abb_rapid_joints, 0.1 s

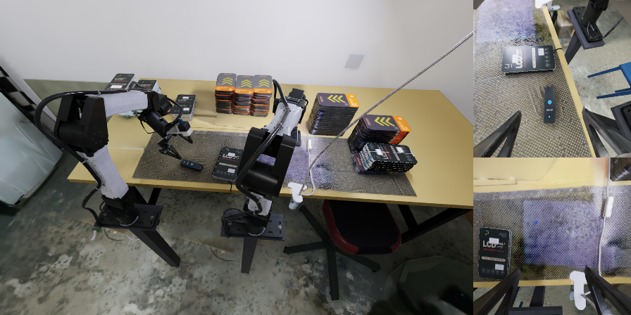R joints -19 78 63 -56 -6 -15, 287 -309 147, 36 -1 -93, -5 -100 -1, 91. L joints -12 98 70 -69 42 94, 251 62 121, -22 -64 -74, -97 25 6, 91. Camera -277 -185 737, 63 5 -78, 7 -100 0
T_ROB_R: MoveAbsJ [-19.1,77.7,63.4,-56.0,-5.9,-15.1], vmax, fine, tool0;
T_ROB_R: g_MoveTo 91.3;
T_ROB_L: MoveAbsJ [-12.1,98.2,70.1,-68.8,42.2,94.1], vmax, fine, tool0;
T_ROB_L: g_MoveTo 90.9;

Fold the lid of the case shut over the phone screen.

T_ROB_R: g_MoveTo 91.4;
T_ROB_L: MoveAbsJ [-12.1,96.4,71.7,-69.6,41.8,94.7], vmax, fine, tool0;
T_ROB_L: g_MoveTo 91.8;
